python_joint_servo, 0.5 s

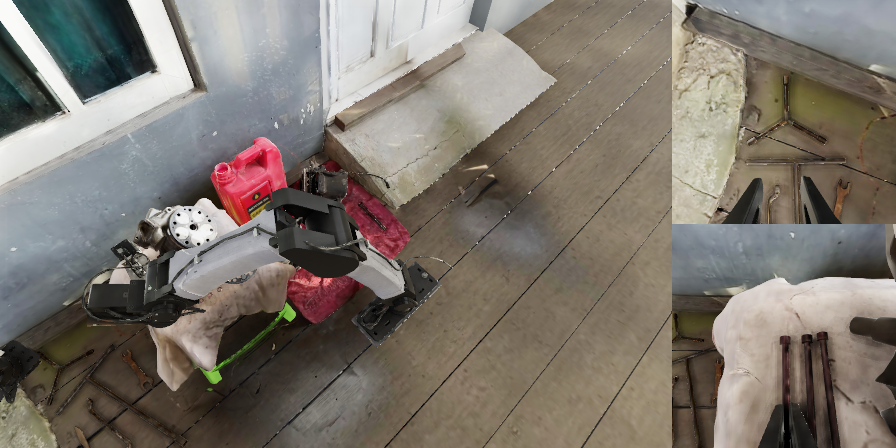R joints 59 119 93 -36 37 49, 332 71 321, 70 1 -72, 2 -100 0, 6. L joints 11 120 66 -7 -4 -8, 449 408 181, 45 17 -88, 34 -94 -1, 29. Camera -120 -17 1014, 39 -34 -85, -66 -75 -1
right.servo_j([1.036, 2.069, 1.620, -0.637, 0.647, 0.854])
right.gripper.move(0.006)
left.servo_j([0.195, 2.102, 1.159, -0.122, -0.073, -0.142])
left.gripper.move(0.029)

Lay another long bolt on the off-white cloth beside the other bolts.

right.servo_j([1.027, 2.071, 1.623, -0.637, 0.644, 0.849])
right.gripper.move(0.000)
left.gripper.move(0.030)
